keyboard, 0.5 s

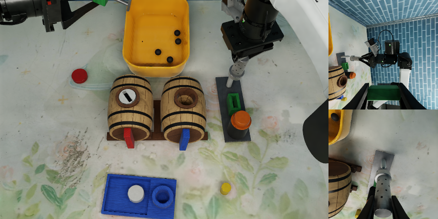R 161 583 431, -2 100 7, 95 0 32, 25. L -111 393 421, 92 18 35, 22 -97 -7, 44. Camera 730, 0 89 46, 100 0 0

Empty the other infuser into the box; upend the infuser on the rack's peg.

R> a1 f3 w3 x25 L> x44
